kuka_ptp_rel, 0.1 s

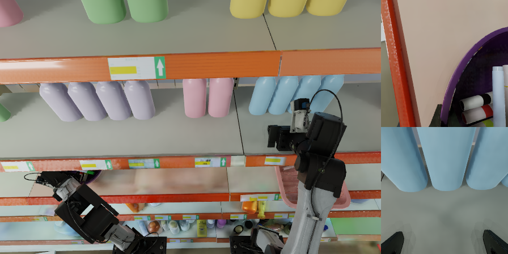R joints -18 67 102 -70 -16 -10, 279 -275 405, 83 1 -56, 0 -100 -2, 92. L joints 53 94 52 -12 -1 -29, 238 555 59, 33 48 -81, 94 -20 27, 7. Camera -106 3 984, 57 2 -82, 0 -100 -3

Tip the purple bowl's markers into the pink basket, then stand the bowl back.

L: PTP_REL {A1 0.07, A2 -0.13, A3 0.05, A4 -0.11, A5 0.10, A6 -0.17}
L: GRIP(0.0)
